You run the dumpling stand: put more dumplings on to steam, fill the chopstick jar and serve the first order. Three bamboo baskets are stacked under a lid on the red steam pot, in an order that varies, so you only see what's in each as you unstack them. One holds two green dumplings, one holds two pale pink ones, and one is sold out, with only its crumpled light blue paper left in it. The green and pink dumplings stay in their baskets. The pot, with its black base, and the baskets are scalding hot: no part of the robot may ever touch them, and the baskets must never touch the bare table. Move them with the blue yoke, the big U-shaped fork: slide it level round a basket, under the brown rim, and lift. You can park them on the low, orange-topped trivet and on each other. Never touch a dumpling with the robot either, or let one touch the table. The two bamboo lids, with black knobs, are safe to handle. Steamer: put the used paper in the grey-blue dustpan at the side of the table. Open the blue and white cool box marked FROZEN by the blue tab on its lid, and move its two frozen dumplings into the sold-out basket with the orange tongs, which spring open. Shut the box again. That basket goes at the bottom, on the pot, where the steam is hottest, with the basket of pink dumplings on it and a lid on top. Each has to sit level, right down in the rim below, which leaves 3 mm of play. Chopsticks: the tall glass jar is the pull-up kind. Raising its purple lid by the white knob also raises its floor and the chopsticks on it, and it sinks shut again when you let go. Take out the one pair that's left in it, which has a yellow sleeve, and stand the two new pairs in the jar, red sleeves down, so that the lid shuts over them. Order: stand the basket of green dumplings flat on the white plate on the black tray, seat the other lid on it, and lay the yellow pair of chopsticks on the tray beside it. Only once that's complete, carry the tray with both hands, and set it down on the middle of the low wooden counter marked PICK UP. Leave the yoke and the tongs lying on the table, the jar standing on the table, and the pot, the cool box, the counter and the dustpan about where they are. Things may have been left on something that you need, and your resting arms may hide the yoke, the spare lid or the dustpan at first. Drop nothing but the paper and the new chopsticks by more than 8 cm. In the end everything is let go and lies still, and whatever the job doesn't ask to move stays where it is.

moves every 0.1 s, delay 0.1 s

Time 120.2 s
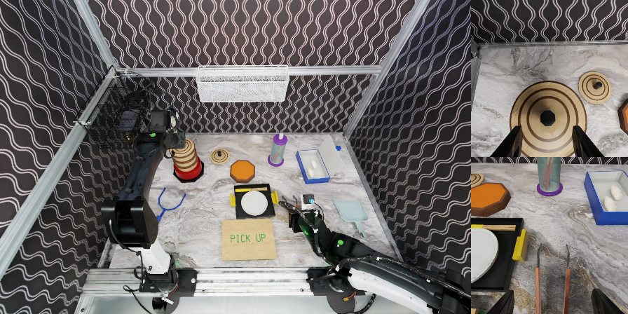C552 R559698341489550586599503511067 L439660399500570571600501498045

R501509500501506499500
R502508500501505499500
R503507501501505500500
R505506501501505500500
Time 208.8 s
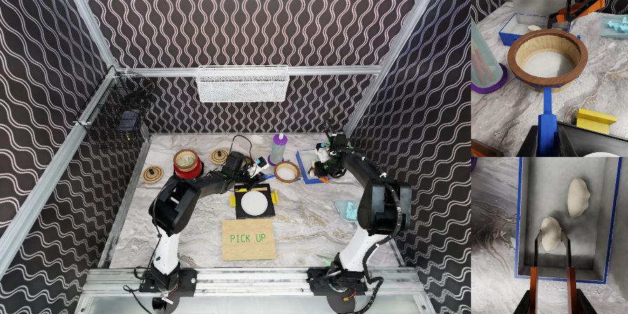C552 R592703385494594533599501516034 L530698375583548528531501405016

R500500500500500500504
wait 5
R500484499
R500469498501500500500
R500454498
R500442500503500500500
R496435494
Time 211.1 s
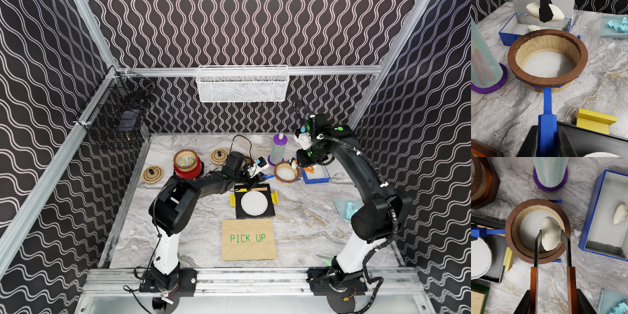C552 R563673376488595529595502532034 L530698375583548528531501405016

R484490490503502500500
R489491492503502500500
R494493494503502501500
R497495495503502501500
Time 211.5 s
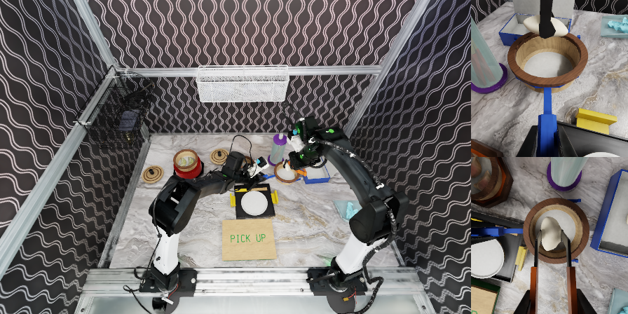C552 R556673374489595529594501533034 L530698375583548528531501405016

R498496496504502501500
R497495497504502501500
R496494498505501501500
R497492500505501501500
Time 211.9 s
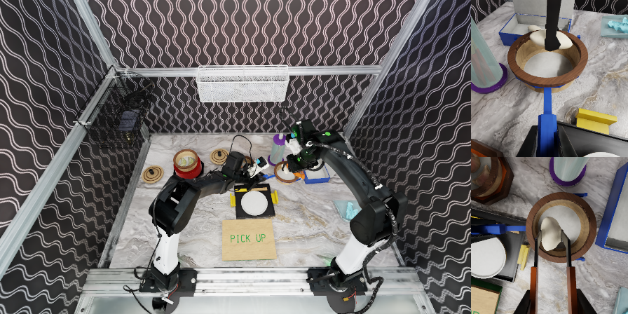C552 R555676372489595528595502532034 L530698375583548528531501405016

R499491500505501501500
R501490501504501500500
R502490500504501500500
R502489500504500500500
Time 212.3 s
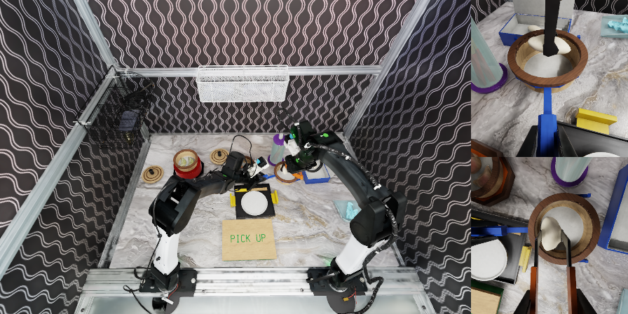C552 R554677372489595528595502531034 L530698375583548528531501405016

R501489500504500501500
R501489500504500501500
R501489500504500501500
R501490500503500501500
R501493500
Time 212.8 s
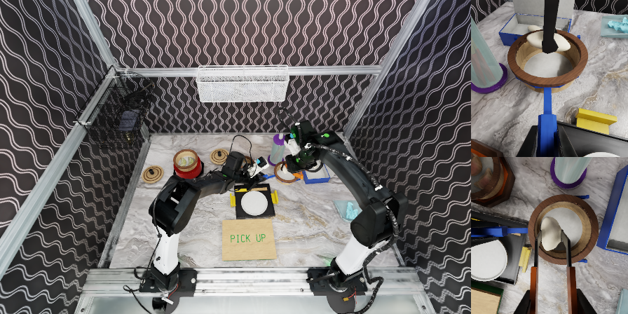C552 R554675372489595530595501531034 L530698375583548528531501405016

R501496500
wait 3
R501503501
R501506501
R501510501
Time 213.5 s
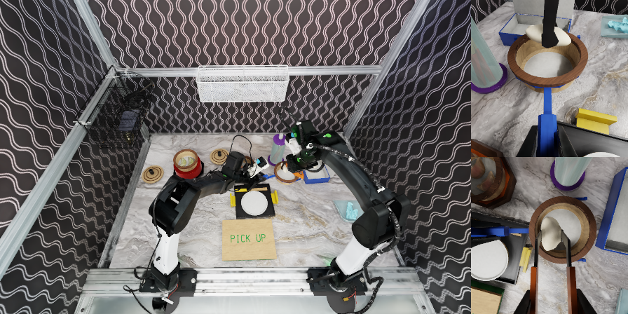C552 R554674372488594531595501531034 L530698375583548528531501405016

R501513501
R501514501
R500514502
R500509502
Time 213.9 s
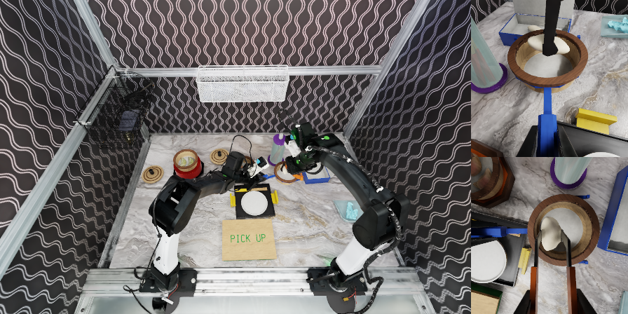C552 R554677372489594531595501531034 L530698375583548528531501405016

R500505502
R500502502
R500503501
R501503500
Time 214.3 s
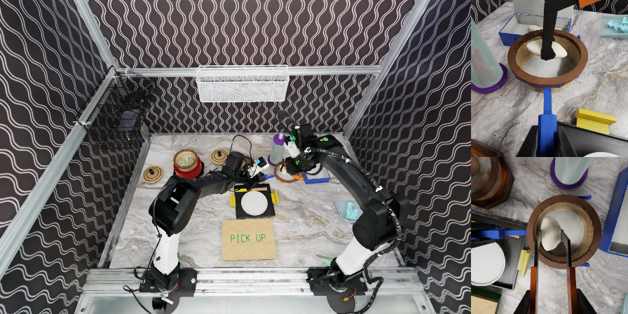C552 R554679372488594532595501531034 L530698375583548528531501405016

R501503499
R500507500500500500500
R500511501
R500516501
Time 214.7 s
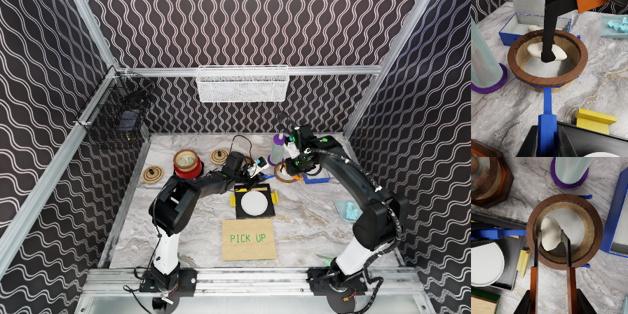C552 R554680372488594531595501532034 L530698375583548528531501405016

R500516502
R499511503
R499508504
R499506504
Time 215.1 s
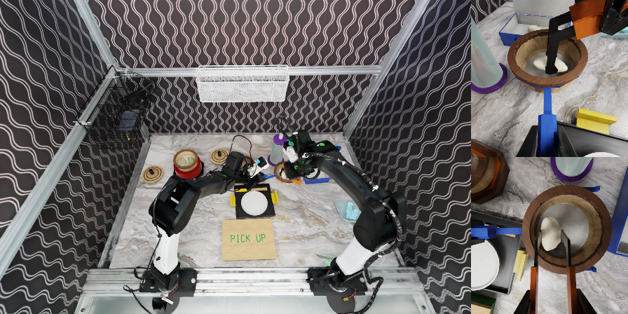C552 R554685372489595530595501532034 L530698375583548528531501405016

R500508502
R500507502
R500507502
R500507502
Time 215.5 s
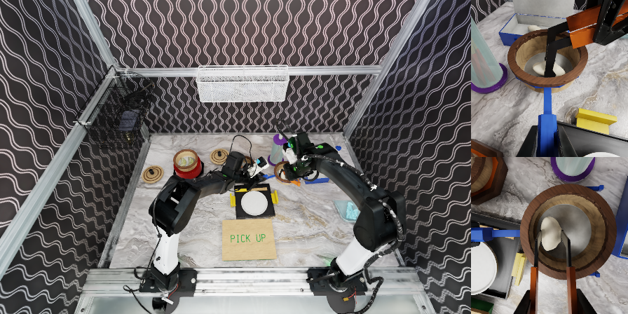C552 R554688372489594531595501532034 L530698375583548528531501405016

R500506501
R500504500
R500502501
R500500501501500500514
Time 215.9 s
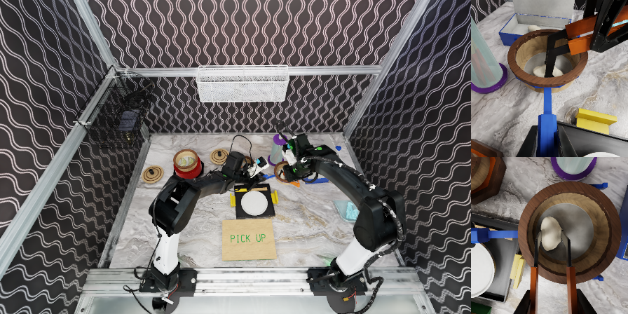C552 R554690372489594531595501532034 L530698375583548528531501405016

R500500500500500500509
R500500500500500500505
hold
hold
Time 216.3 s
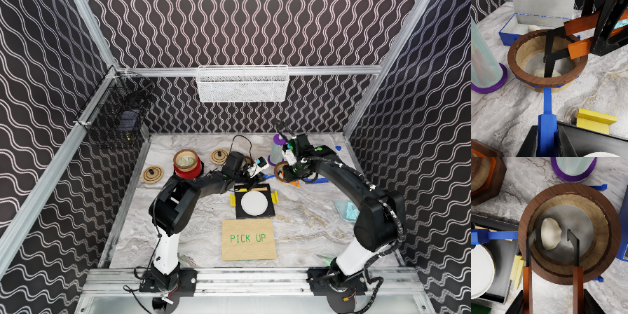C552 R554690372488594532595501532044 L530698375583548528531501405016

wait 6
R501489498
R502479497499500499500
R504467497497500499500
R505459500497500499500
R521459508
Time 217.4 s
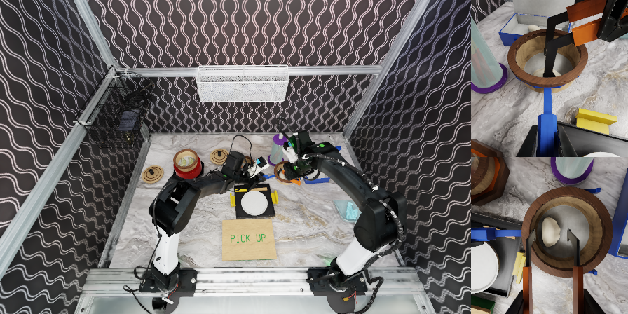C552 R554683373488594532595501532044 L530698375583548528531501405016

R537467514496500498500
R545484516494501498500
R542496514492501499500
R534502512491500499500
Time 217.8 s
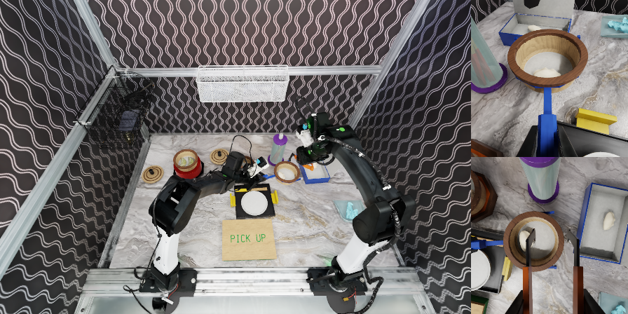C552 R567669380491593537596499527044 L530698375583548528531501405016

R530507515491500500500
R531511518491502501500
R530514518491503501500
R529520518491504501500
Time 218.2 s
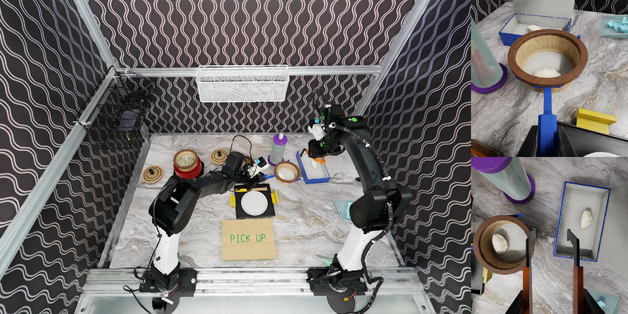C552 R579669386494594533597498523044 L530698375583548528531501405016

R528523518492505501500
R527526518492505502500
R525526518493504502500
R520525516494503502500
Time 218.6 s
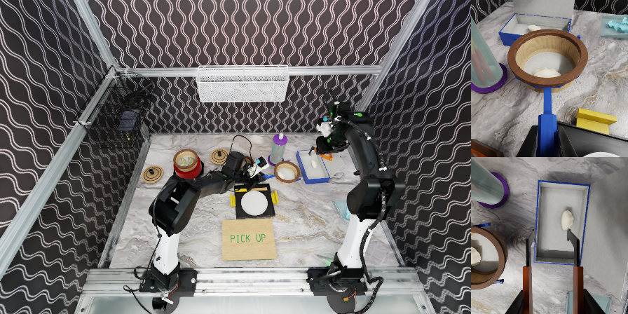C552 R590674393497596528599498516044 L530698375583548528531501405016

R514523513495502502500
R510519510496501502500
R506515509497501502500
R504515507497501502500
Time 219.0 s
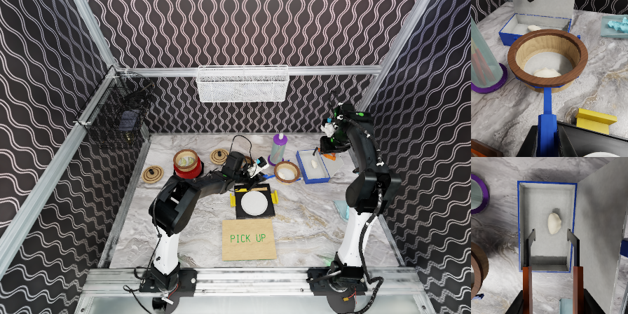C552 R596680397498597525599499512044 L530698375583548528531501405016

R501516506498500502500
R500517506
R500520506498500502500
R501521504497500502500
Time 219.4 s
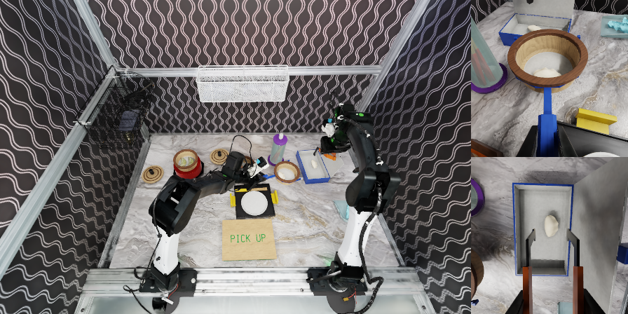C552 R597681398499597526599498512044 L530698375583548528531501405016

R501520504497500502500
R500516503498500502500
R499513503498500502500
R498512502497500502500
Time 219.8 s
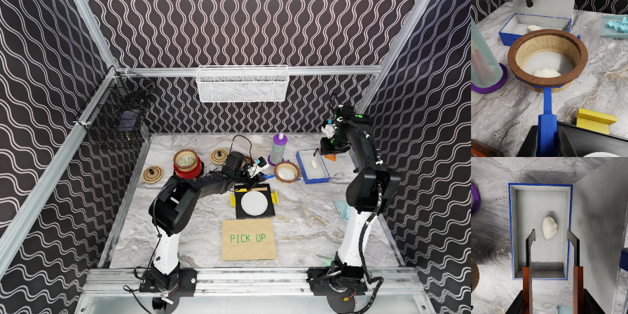C552 R598684398499597526599498511044 L530698375583548528531501405016

R498510502498500502500
R498509502498500502500
R498509502498500502500
R498510501497500502500
R498509501497500502500
R499508501
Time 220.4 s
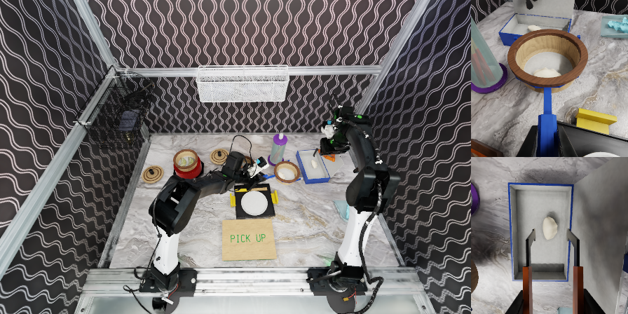C552 R598685399498597525599499511044 L530698375583548528531501405016

R499503500
R500498500
R500495499
R500497499
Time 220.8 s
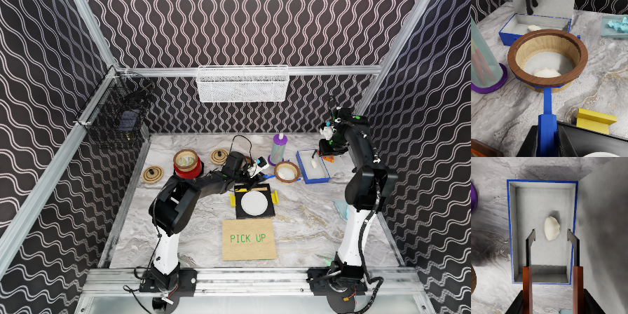C552 R597687399497597523599500511044 L530698375583548528531501405016

R500499498
hold
hold
hold
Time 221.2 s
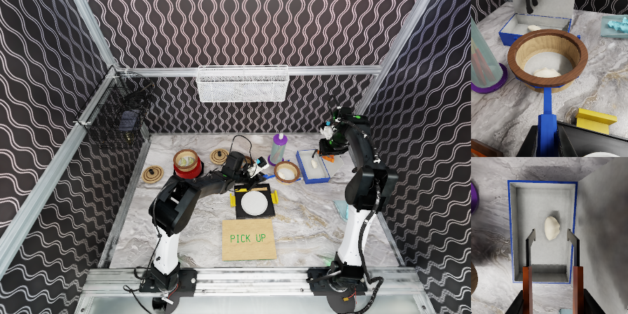C552 R597687399497597523599500511044 L530698375583548528531501405016

hold
R500501500500503500500
R499502500500505500500
R498504500500509500500
R498507500500512500500
R497511501500511500500
R499511502501510499500
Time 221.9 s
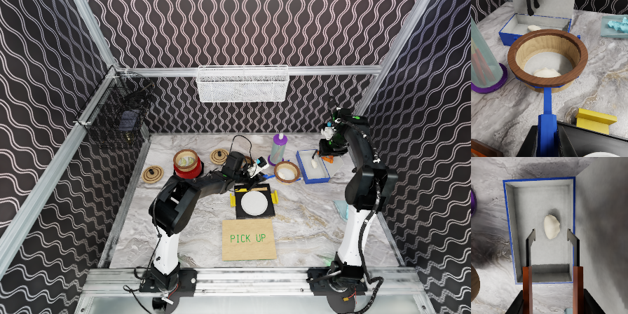C552 R597688398497598522600502504044 L530698375583548528531501405016

R499510503502506498500
R499509504503504498500
R499503504503502497500
R499497504504501497500
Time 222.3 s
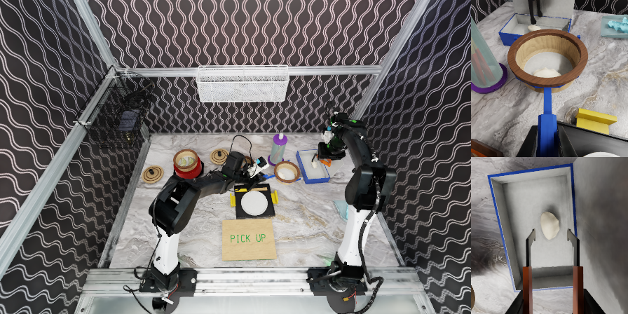C552 R598694398497598520600503497044 L530698375583548528531501405016

R499493504504500497500
R498493503503500497500
R498493502503500497500
R498494502503500498500
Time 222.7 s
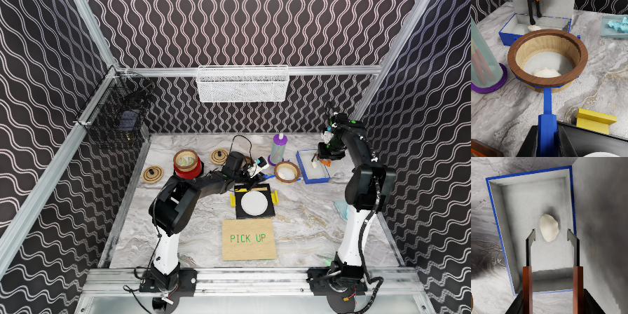C552 R598694399498598521600503497044 L530698375583548528531501405016

R498499503504500498500
R500504503504501499500
R501510503503501499500
R501512504
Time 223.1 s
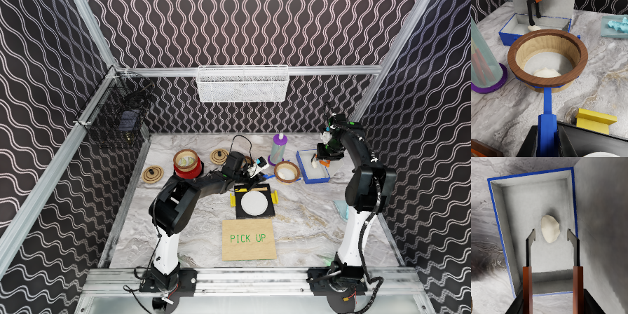C552 R597695398499597522600501497044 L530698375583548528531501405016

R501511504
R501506504
R501504504
R501504503
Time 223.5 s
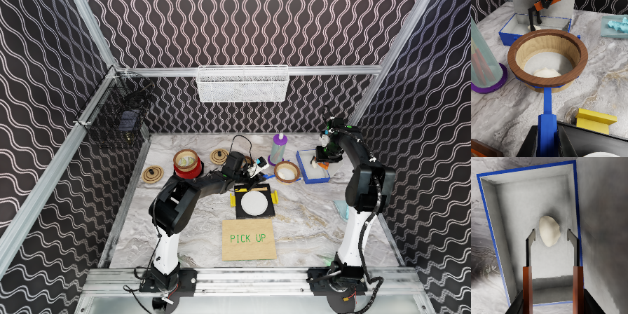C552 R597699399500597523600501497044 L530698375583548528531501405016

R500506501
R500505500
R500503501500500500500
R500499501500500500495
